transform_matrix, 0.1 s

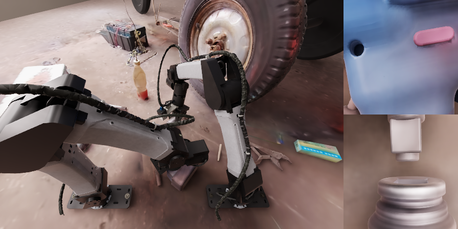R 322 -21 31, -33 16 -93, 69 72 -12, 40. L 135 21 35, 45 16 -88, 57 -81 15, 45. Camera -104 1 551, 67 -2 -75, -1 -100 2
right matrix: -0.650 0.686 -0.325 0.322 0.679 0.717 0.157 -0.021 0.341 -0.119 -0.933 0.031; gripper: 0.040
left matrix: 0.685 0.572 0.450 0.135 0.571 -0.806 0.157 0.021 0.453 0.150 -0.879 0.035; gripper: 0.045

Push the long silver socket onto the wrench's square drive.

right matrix: -0.657 0.684 -0.317 0.322 0.676 0.721 0.155 -0.022 0.334 -0.112 -0.936 0.035; gripper: 0.000
left matrix: 0.678 0.569 0.465 0.137 0.578 -0.804 0.142 0.019 0.455 0.172 -0.874 0.035; gripper: 0.000
